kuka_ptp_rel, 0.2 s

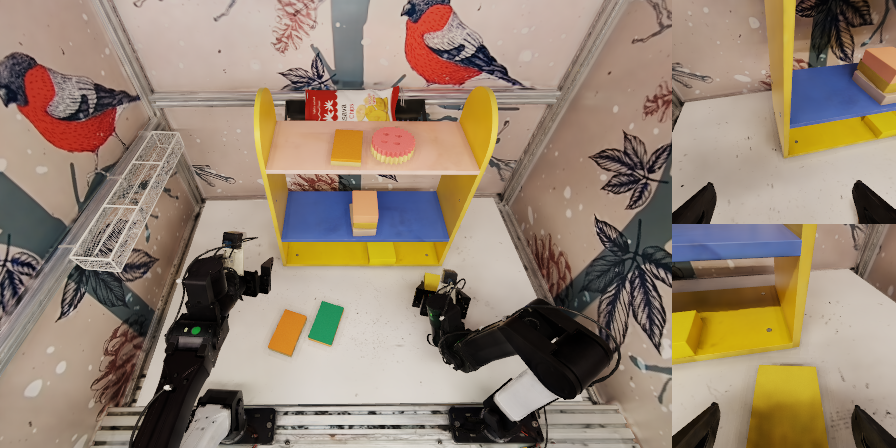R joints 32 92 14 51 41 18, 326 -232 70, 91 -21 -37, -22 -98 2, 94. L joints -4 44 37 -13 9 3, 306 261 256, 91 -19 -37, -20 -98 0, 93. Camera -122 57 898, 64 0 -77, 0 -100 -1

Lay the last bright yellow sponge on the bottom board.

R: PTP_REL {A1 -0.08, A2 -0.15, A3 -0.07, A4 -0.03, A5 -0.05, A6 -0.07}
R: GRIP(94.2)
L: GRIP(94.2)
